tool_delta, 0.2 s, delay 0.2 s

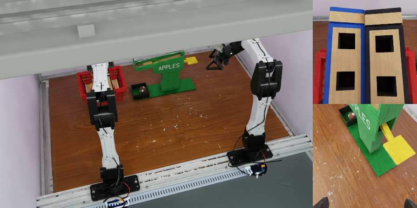R 270 922 1112, -65 74 18, 28 1 96, 89. L -248 895 1054, -18 76 62, 96 1 27, 69. Camera 1164, 1 74 67, 100 -1 0

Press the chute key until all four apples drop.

R499482482500504496501 L462493500493490508490
